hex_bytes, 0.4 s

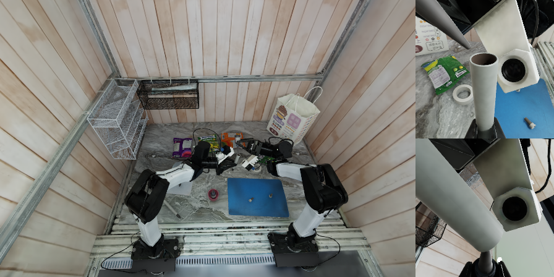R 131 605 485, -96 -20 19, -1 -66 -76, 24. L 114 714 440, 96 27 11, 12 -4 -99, 13. Camera 905, -1 76 64, 100 2 0

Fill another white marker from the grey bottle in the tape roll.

7AE7B37108BB732AE4FFF71184A7BC72288C866FFF
